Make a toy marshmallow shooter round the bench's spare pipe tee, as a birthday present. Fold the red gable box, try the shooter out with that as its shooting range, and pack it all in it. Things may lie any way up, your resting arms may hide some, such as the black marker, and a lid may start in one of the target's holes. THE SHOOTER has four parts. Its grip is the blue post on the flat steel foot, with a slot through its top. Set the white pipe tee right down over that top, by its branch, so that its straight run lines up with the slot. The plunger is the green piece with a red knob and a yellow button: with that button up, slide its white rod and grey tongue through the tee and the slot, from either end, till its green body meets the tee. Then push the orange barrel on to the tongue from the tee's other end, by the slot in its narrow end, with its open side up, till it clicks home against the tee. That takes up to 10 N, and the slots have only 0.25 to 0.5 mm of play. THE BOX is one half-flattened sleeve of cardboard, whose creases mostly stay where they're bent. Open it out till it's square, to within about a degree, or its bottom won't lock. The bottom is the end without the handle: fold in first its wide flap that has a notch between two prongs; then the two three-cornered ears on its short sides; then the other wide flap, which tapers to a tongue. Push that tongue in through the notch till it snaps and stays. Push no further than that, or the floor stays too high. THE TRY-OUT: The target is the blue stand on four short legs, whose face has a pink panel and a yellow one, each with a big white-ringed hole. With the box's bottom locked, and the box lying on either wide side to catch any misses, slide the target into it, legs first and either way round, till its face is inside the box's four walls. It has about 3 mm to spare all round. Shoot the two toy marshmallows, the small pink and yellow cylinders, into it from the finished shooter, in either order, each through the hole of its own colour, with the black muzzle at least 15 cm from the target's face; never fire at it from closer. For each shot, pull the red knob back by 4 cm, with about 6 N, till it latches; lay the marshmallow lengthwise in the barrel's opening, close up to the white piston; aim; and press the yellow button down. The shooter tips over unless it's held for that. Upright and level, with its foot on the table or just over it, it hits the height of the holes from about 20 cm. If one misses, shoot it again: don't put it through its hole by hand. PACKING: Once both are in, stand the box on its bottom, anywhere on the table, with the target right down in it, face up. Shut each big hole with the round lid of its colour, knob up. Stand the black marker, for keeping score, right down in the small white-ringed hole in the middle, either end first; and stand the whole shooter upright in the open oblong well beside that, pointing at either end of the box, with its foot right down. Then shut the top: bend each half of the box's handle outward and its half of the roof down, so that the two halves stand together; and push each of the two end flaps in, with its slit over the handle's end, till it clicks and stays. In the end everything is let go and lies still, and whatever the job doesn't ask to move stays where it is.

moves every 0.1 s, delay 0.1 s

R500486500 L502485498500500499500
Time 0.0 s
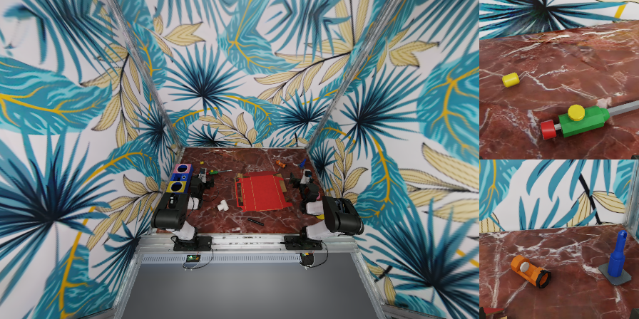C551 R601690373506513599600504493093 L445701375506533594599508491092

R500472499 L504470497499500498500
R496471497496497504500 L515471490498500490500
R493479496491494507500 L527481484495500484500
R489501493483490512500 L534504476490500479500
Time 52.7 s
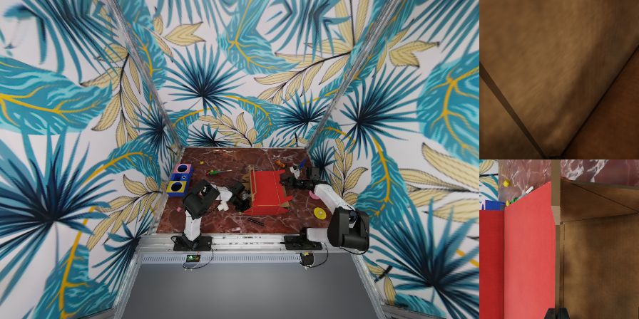C551 R566688355425553540558581501003 L524722319573560466560421489000

R499502496 L513487568514464500500
R499502496 L512486571514463500500
R499502496 L512488568514464501500
R499502496 L512489563513466500500
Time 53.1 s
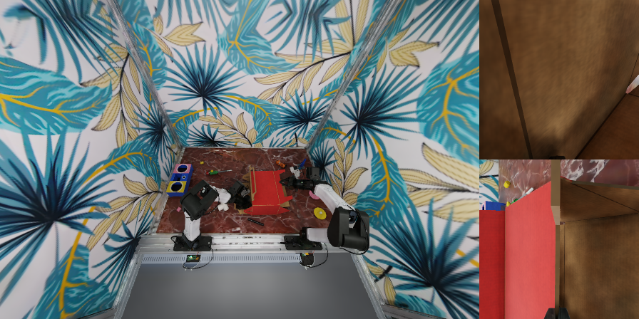C551 R566688355425553540558581501003 L526722328577562486563422503000

R499502495 L513492551511473500500
R498502495 L515495540509480499500
R498502495 L510499530507486500500
R498502495 L504503525505489501500
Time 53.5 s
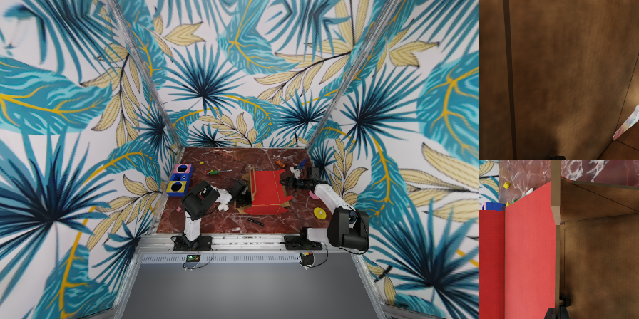C551 R566688355425553540558581501003 L529722336577563503563423510000

R498502495 L499507521503490503500
R498502495 L496510518502491504500
R498502495 L495511517502491505500
R498502495 L495511516501492505500
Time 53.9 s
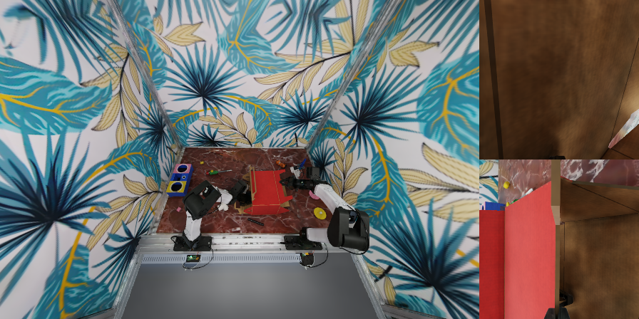C551 R566688355426553541558581501003 L531722338578562506562422510000

R498502496 L494510516501492505500
R498501496 L494510515501492505500
R498500496 L494509515501492505500
R498500495 L494510515501492505500
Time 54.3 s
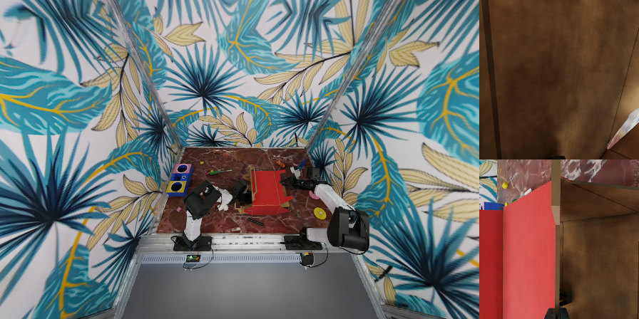C551 R567689355426553541559581501003 L531722338578562506562422510000

R497500494 L494510515501492505500
R497500493 L494509515501492505500
R497500492 L494509515501492505500
R497500492 L494509515501492505500
R497500492 L494509515501492505500
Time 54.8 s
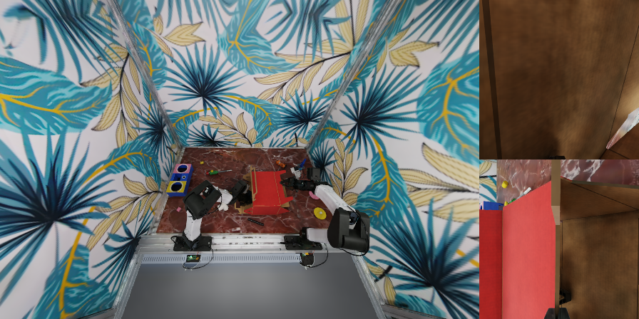C551 R567689354426553541559581501003 L531722338578562506562422510000

R497500492 L494509515501492505500
R497500492 L494509515501492505500
R497499492 L494509515501492505500
R496499492 L494509515501492505500
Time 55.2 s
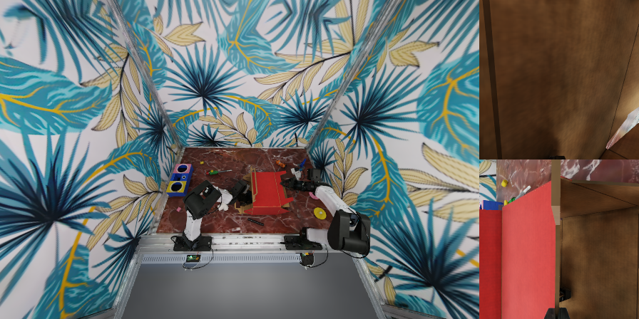C551 R567689353426554541559581501003 L531722338578562506562422510000

R496499493 L494509515501492505500
R496500495 L493509515501492505500
R496499496 L493509515501492505500
R496499496 L494509515501492505500
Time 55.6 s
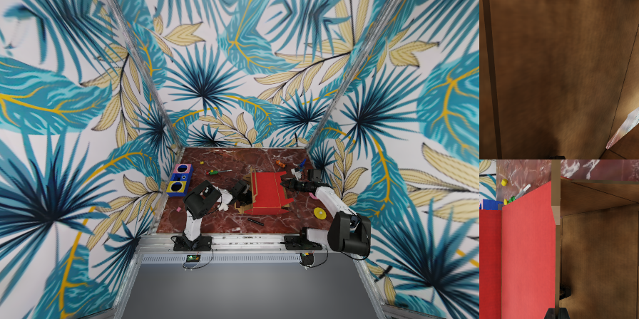C551 R567689352426554541559581501003 L531722338578562506562422510000

R496500496 L493509515501492505500
R496499496 L493509515501492505500
R496500496 L493509515501492505500
R496500496 L494509515501492505500
R496500496 L494509515501492505500
R496499496 L493509515501492505500
R496500496 L493509515501492505500
R497500496 L494509515501492505500
R497500497 L494509515501492505500
R496500497 L493510512501492505500
R496499497 L493510508501492505500
R497500497 L493511506501492505500
R497500497 L493511503501492505500
R497499497 L492511502500492505500
R498499497 L492512499499492506500
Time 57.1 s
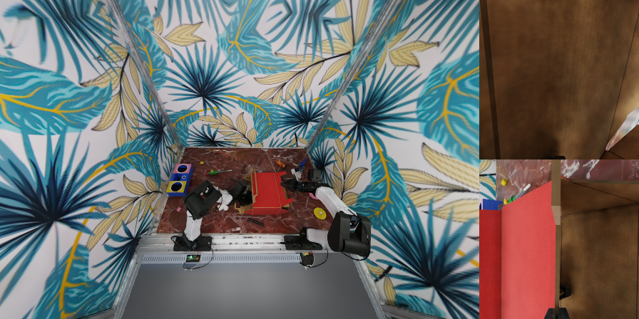C551 R567689352426554541559581501003 L531722338579561508561421509000

R498499497 L492512496498493506500
R498499497 L491512496498494506500
R498499497 L491512496497495506500
R498499497 L491512496496495506500
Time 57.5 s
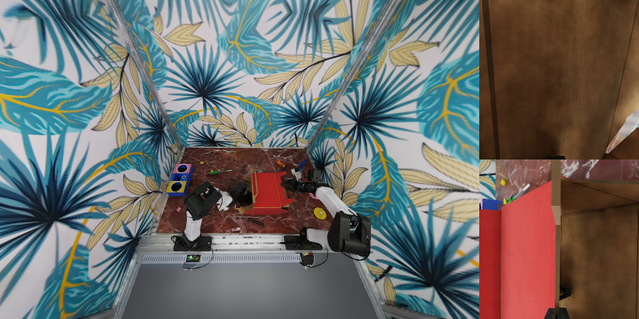C551 R568689352426554541559581501003 L531722338579561511560421508000

R498499497 L491512496496495506500
R497499497 L491512496496496506500
R497498498 L491512496496496506500
R497498498 L491512497496496506500
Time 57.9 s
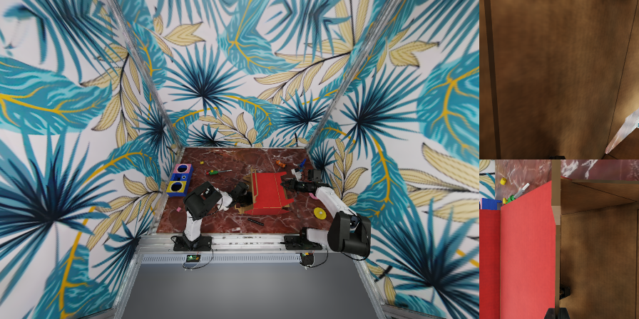C551 R568689351426554541559580501003 L531722338579561512560421509000

R497498498 L491512497496496506500
R497498498 L491512497496496506500
R497498498 L491512496496496506500
R497498498 L491512497496496506500
R497498498 L491512497496496506500
R497498498 L491512496496496506500
R497498498 L491512496496496506500
R497498498500498501529 L491512496496496506500
R498498498500498501529 L491512497496496506500
R499500499499500500519 L491512497496496506500
R503504501497503498500 L491512497496496506500
R505506502496504497500 L491512497496496506500
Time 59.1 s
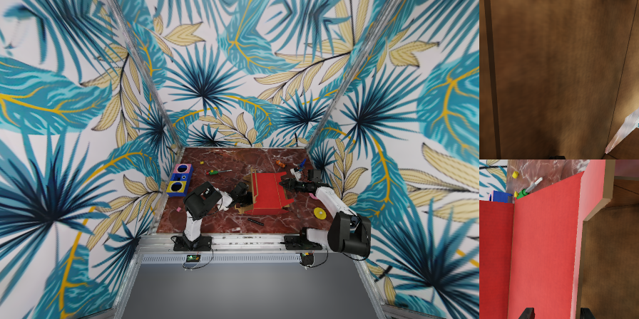C551 R566687350422549539556583507030 L531722338578561512560421509000

R506508502495505497500 L491512497496496506500
R512502499495505497500 L491512497496496506500
R519496496495505497500 L491512497496496506500
R524490493495505497500 L491512497496496506500
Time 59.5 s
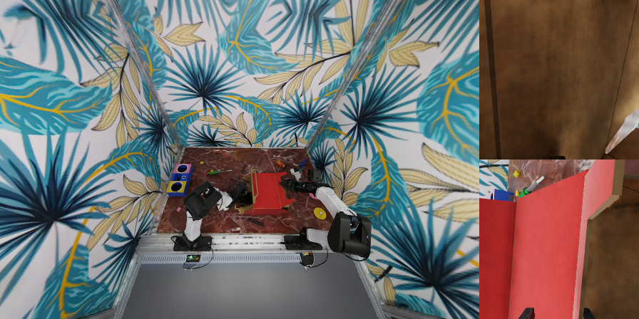C551 R566687350422549538556583508030 L531722338578561512560421509000

R526485493496504496500 L491512497496496506500
R525485490495503496500 L491512497496496506500
R524487487494503496500 L491512497496496506500
R517495489492503497500 L491512497496496506500
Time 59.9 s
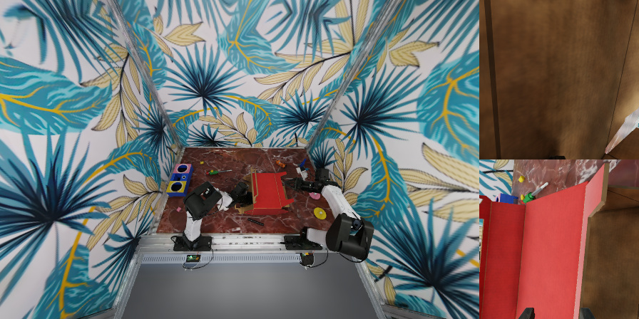C551 R573680348423548541556582509030 L531722338578561512560421509000

R510502491492502497500 L491512497496496506500
R505506494492502497500 L491512497496496506500
R505506497492503497500 L491512497496496506500
R506506499493503497500 L491512497496496506500
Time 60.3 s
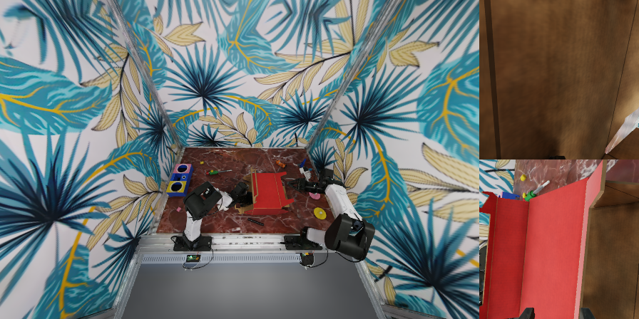C551 R575678346422548540556582509030 L531722338578561512560421509000

R507506500493504497500 L491512497496496506500
R507506501493504496500 L491512497496496506500
R507506501493504496500 L491512497496496506500
R507506501493504496500 L491512497496496506500
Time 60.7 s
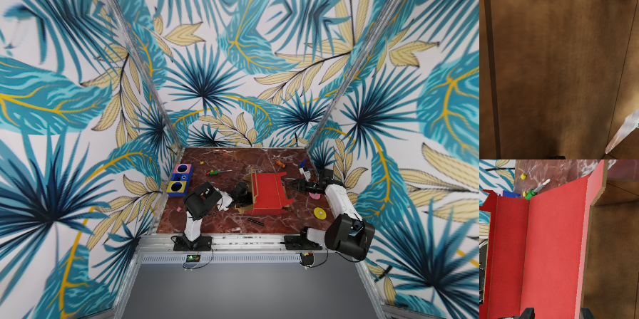C551 R574678346422548540556583509030 L531722338578561512560421509000

R507506501493504496500 L491512497496496506500
R507506501493504496500 L491512497496496506500
R507506501493504496500 L491512497496496506500
R507506501493504496500 L491512497496496506500
R507508501494504497500 L491512497496496506500
R506508501495503497500 L491512497496496506500
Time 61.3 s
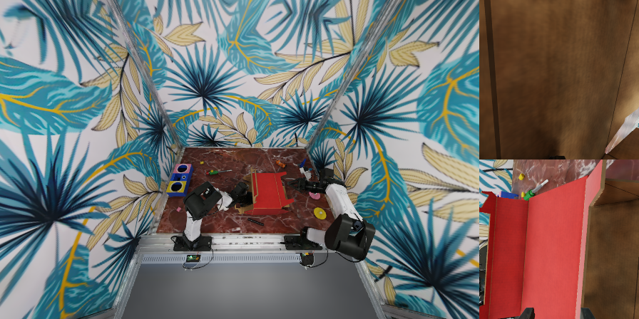C551 R575678346423550540557582507030 L531722338578561512560421509000

R505508500496503498500 L491512497496496506500
R505507501496502498500 L491512497496496506500
R505507501496502498500 L491512497496496506500
R504507501496502498500 L491512497496496506500
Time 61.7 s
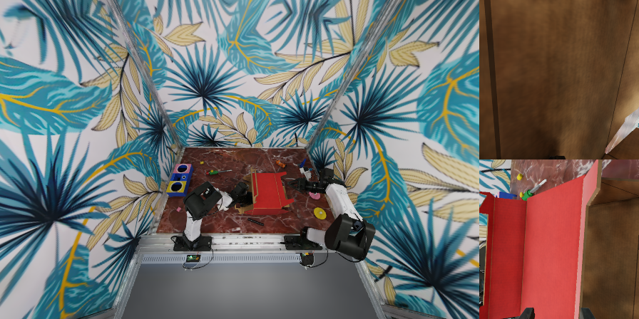C551 R575678346423550540557582506030 L531722338578561512560421509000

R504506501497502498500 L491512497496496506500
R505506501497502498500 L491512497496496506500
R505506501497502498500 L491512497496496506500
R503497514493505499492 L491512497496496506500
R500488528488508500492 L491512497496496506500
R497480540485511501485 L491512497496496506500
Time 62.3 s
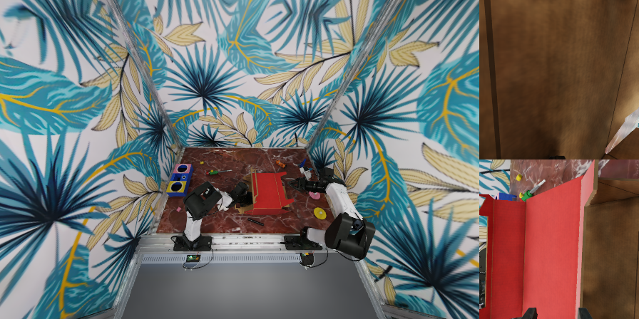C551 R575677347423551539556583503025 L531722338578561512560421509000

R494479544484513501489 L491512497496496506500
R493490544482516502483 L491512497496496506500
R491499545482517503488 L491512497496496506500
R495520535485516502500 L491512497496496506500
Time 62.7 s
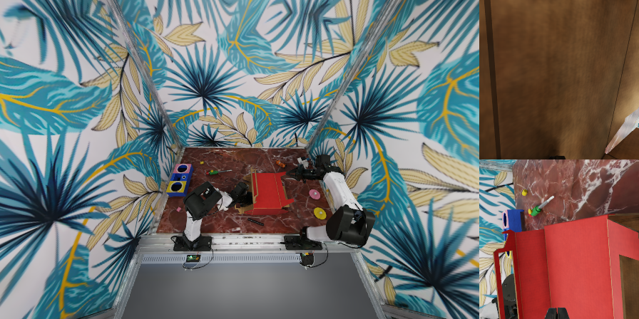C551 R571669360424554538554584488001 L531722338578561512560421509000

R499534526489513501500 L491512497496496506500
R510538517494510500500 L491512497496496506500
R517540511496507499500 L491512497496496506500
R523537509498505498500 L491512497496496506500
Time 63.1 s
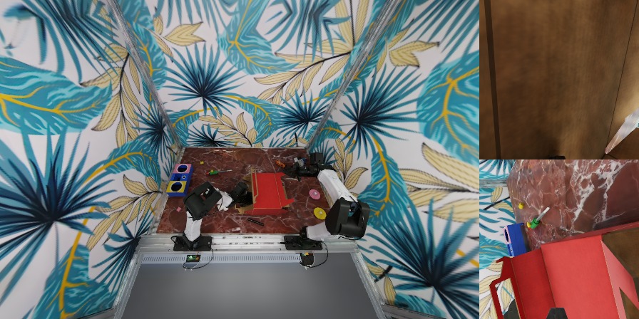C551 R569675366426555538549583475000 L531722338578561512560421509000

R525535507500504497500 L491512497496496506500
R520536504501502497500 L491512497496496506500
R514538502 L491512497496496506500
R508539501 L491512497496496506500
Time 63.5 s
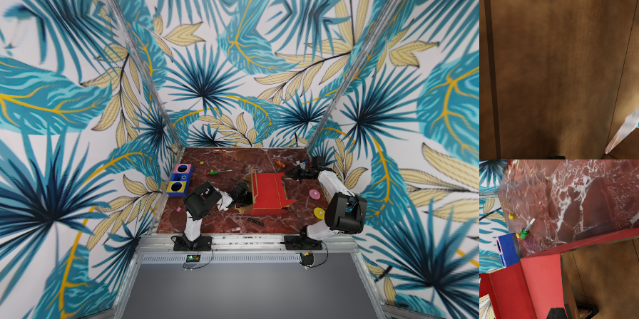C551 R576684368428557541549582471000 L531722338578561512560421509000

R504540501 L491512497496496506500
R499539501 L491512497496496506500
R496538502 L491512497496496506500
R490536502 L491512497496496506500
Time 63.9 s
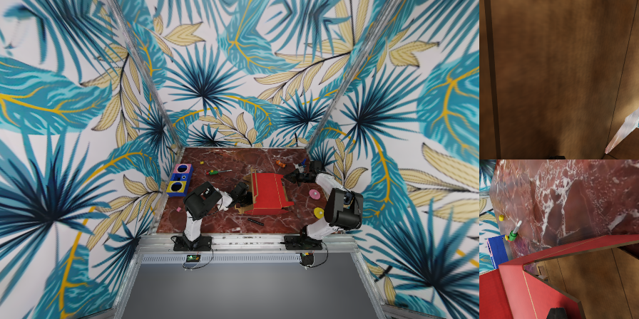C551 R576694367428557541549582472000 L531722338578561512560421509000

R484535502 L491512497496496506500
R480532502 L491512497496496506500
R478530503 L491512497496496506500
R476525503499503498500 L491512497496496506500
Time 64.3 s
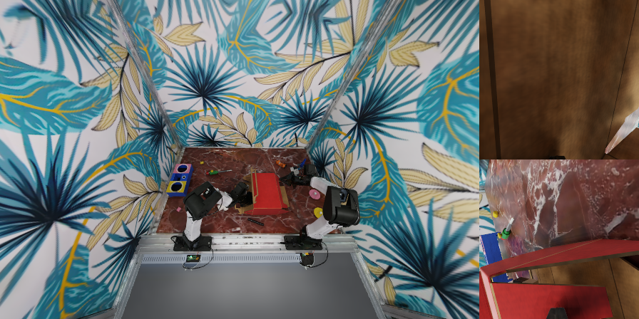C551 R570701367427556540549583474000 L531722338578561512560421509000

R475520503499503499500 L491512497496496506500
R483516503499504499500 L491512497496496506500
R493513503499504499500 L491512497496496506500
R500512502498504498500 L491512497496496506500
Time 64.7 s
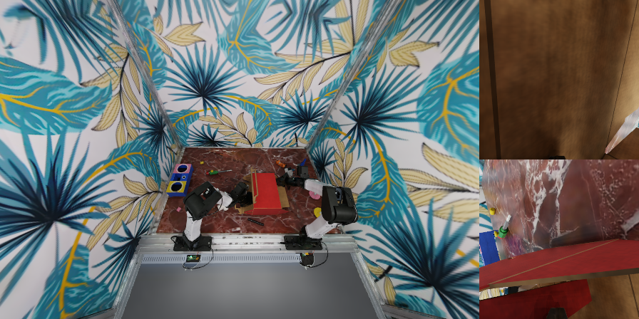C551 R563705367427555539549583475000 L531722338578561512560421509000

R508511501498503498500 L491512497496496506500
R514511500498503498500 L491512496496496506500
R517511500499503498500 L491512497496496506500
R515510500 L491512497496496506500
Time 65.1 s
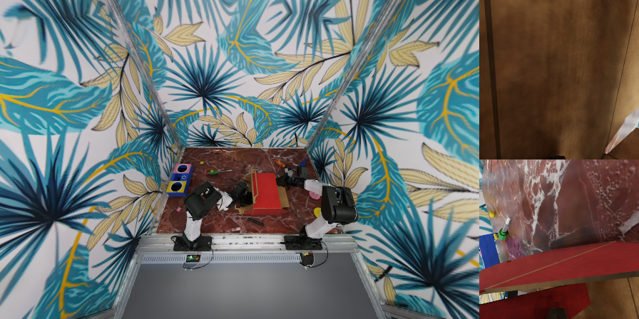C551 R564705368427556540549583473000 L531722338578561512560421509000

R512508500 L491512497496496506500
R510507499 L491512497496496506500
R510506499 L491512497496496506500
R511505501 L491512497496496506500
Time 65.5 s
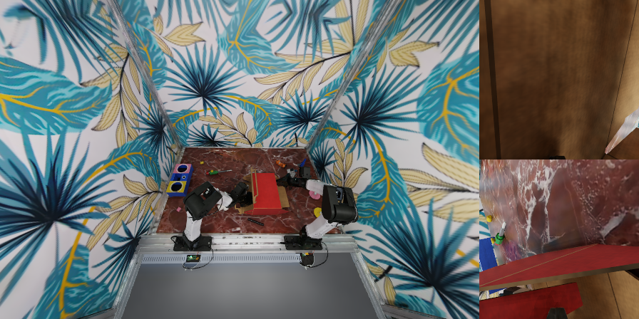C551 R567706367428557541549582472000 L531722338578561512560421509000

R512504502 L491512497496496506500
R510504502 L491512497496496506500
R507505500 L491512497496496506500
R504505500 L491512497496496506500
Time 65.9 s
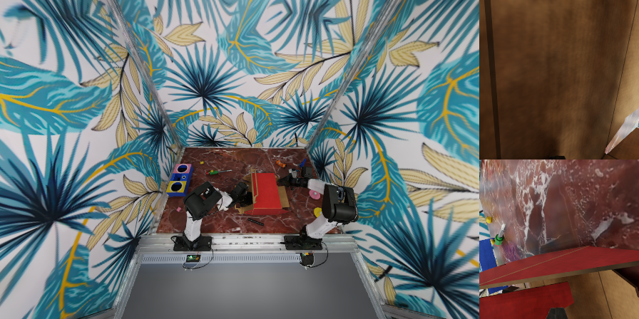C551 R570706368429557541549582472000 L531722338578561512560421509000

R503505500 L491512497496496506500
R503505501 L491512497496496506500
R503505502 L491512497496496506500
R503505502 L491512497496496506500
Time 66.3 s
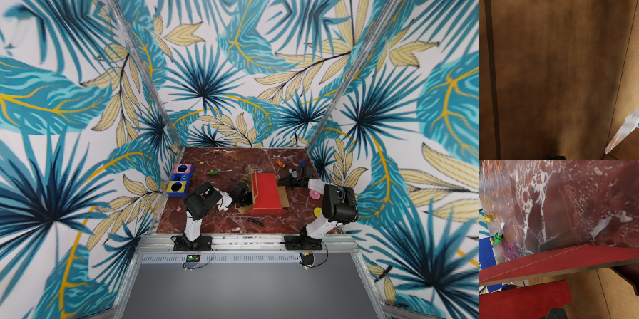C551 R570707367428557541549582472000 L531722338578561512560421509000

R503504502 L491512497496496506500
R503504502 L491512497496496506500
R503504502 L491512497496496506500
R503504502 L491512497496496506500
R503504502 L491512497496496506500
R503504502 L491512497496496506500
R503503502 L491512497496496506500
R502501502 L491512497496496506500
R501500502 L491512497496496506500
R501499502 L491512497496496506500
